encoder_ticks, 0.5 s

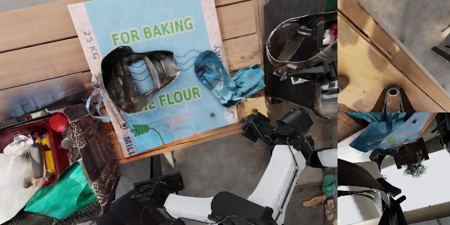R joints -4 115 89 -72 -72 103, 372 -175 182, 3 95 -30, -93 14 35, 10. L joints -65 135 109 -64 0 70, 193 -99 13, 1 0 -100, -71 70 -1, 19. Camera 432 235 623, -19 -6 -98, -23 -97 10
2004,3361,3066,1228,1228,3222,10,1310,3581,3284,1323,2047,2839,19

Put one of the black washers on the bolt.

2004,3361,3066,1228,1228,3222,0,1311,3581,3287,1324,2050,2840,16
